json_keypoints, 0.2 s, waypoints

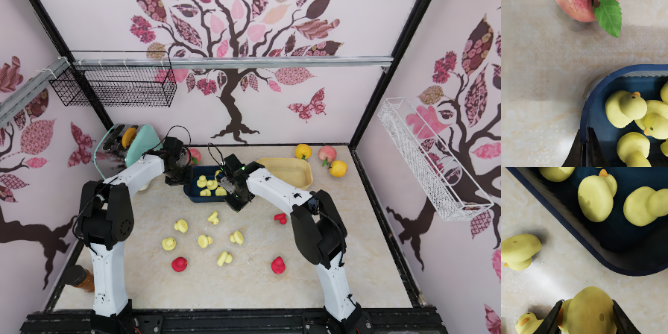R 375 -10 71, 19 19 -96, 74 -68 1, 46. L 501 205 51, 34 -10 -93, 2 -99 12, 6. Camera -64 -53 796, 65 -1 -76, -2 -100 0
{"right": {"points": [352.2, -32.8, 187.1, 350.8, 12.0, 71.0, 399.2, -32.6, 71.9]}, "left": {"points": [460.2, 217.3, 162.8, 501.5, 192.3, 52.2, 501.0, 217.9, 49.2]}}

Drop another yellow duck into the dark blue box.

{"right": {"points": [399.7, -27.0, 222.8, 438.4, 13.9, 116.3, 452.3, -1.1, 117.6]}, "left": {"points": [458.9, 217.1, 161.7, 501.7, 195.7, 51.2, 501.2, 215.7, 48.9]}}
